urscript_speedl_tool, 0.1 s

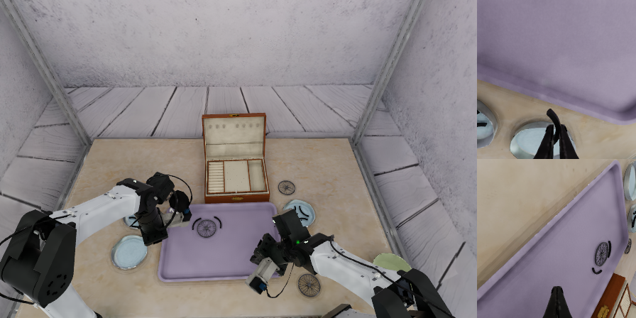R 52 805 321, -62 77 16, -65 -62 44, 0. L -238 808 382, 0 100 -1, 43 -1 -90, 7. Camera 869, 1 75 66, 100 -1 0

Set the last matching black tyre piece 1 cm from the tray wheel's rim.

speedl(in_tool([0.000, 0.000, 0.000, 0.00, 0.00, 0.00]), a=5) # right
rq_move(255) # right
speedl(in_tool([0.076, 0.021, 0.001, -0.01, 0.02, 0.20]), a=5) # left
rq_move(245) # left
